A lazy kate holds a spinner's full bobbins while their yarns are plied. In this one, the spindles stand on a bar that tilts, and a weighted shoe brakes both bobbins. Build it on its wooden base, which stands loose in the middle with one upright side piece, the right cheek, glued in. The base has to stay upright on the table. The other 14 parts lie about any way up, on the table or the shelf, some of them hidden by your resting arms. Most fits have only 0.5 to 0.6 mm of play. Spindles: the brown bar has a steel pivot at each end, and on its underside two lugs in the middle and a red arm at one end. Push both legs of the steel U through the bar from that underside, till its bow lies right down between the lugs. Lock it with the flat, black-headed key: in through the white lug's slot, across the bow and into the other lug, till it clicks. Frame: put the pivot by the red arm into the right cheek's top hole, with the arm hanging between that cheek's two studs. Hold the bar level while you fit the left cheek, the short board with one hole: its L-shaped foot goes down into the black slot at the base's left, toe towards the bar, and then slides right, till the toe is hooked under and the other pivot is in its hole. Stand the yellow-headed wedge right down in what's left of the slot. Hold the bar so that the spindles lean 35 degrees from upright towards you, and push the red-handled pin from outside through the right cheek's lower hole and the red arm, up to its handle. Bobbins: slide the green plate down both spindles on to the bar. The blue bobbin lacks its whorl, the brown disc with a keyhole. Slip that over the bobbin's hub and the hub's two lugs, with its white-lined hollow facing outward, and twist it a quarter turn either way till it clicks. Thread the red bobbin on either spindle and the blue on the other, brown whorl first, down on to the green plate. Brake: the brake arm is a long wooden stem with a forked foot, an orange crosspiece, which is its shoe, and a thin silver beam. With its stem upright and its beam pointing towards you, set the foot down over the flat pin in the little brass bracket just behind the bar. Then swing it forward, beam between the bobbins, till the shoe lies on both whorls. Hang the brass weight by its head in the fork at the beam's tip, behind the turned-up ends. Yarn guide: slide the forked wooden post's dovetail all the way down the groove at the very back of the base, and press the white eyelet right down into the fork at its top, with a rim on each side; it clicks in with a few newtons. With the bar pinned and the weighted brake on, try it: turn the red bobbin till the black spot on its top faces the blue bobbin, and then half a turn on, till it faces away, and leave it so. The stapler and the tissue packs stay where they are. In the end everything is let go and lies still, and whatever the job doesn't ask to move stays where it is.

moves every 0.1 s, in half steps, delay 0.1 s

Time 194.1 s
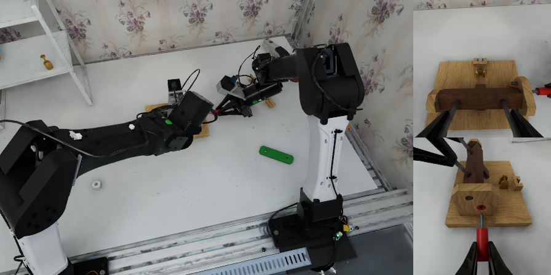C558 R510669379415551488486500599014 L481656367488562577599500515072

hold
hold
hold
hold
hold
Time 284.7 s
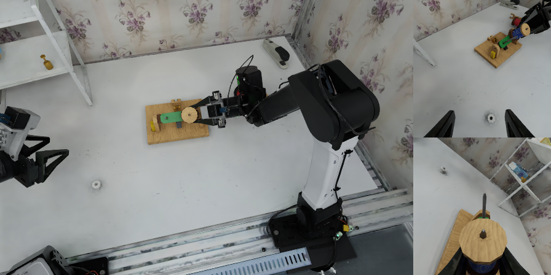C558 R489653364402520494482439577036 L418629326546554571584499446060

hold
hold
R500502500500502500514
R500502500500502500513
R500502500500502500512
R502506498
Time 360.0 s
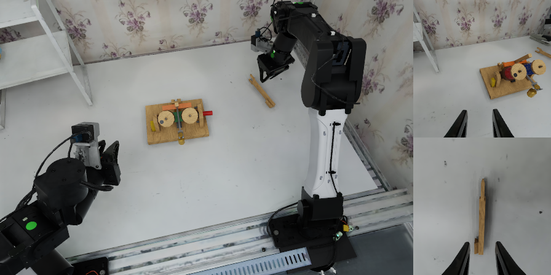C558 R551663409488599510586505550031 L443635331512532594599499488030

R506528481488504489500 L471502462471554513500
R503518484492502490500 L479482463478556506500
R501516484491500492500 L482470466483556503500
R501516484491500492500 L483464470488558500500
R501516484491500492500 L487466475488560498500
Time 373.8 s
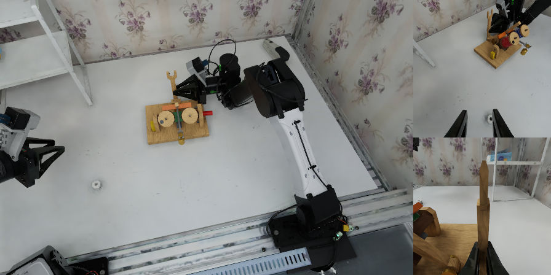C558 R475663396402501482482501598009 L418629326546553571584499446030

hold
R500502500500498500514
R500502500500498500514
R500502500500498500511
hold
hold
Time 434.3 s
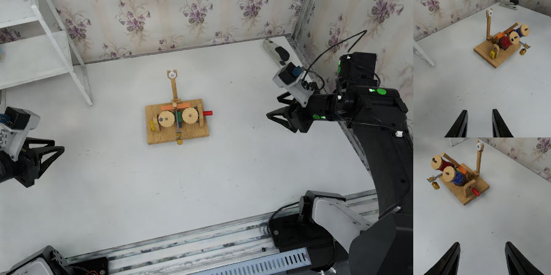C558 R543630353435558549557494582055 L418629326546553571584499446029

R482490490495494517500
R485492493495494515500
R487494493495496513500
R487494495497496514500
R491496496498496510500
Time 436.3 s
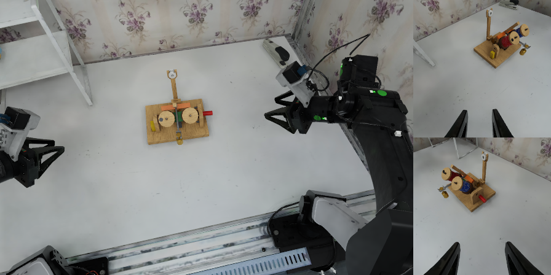C558 R541629351429553546555501584055 L418629326546553571584499446029

hold
hold
hold
hold
hold
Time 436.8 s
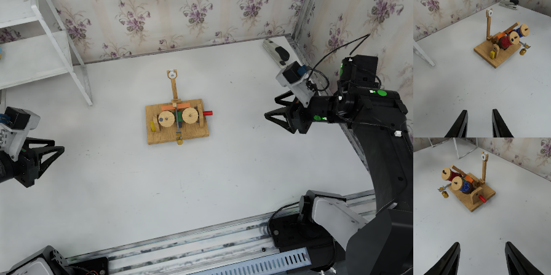C558 R541629351429553546555501584055 L418629326546553571584499446029

done
